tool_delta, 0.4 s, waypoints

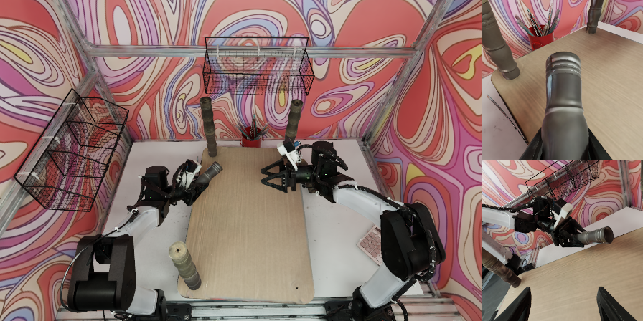R 80 640 458, -99 11 0, 5 47 88, 65. L -133 731 496, 65 41 65, 71 -1 -70, 36. Camera 894, 0 78 63, 100 -1 0

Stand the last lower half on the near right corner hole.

R500500500500500500501 L554562505474526534494
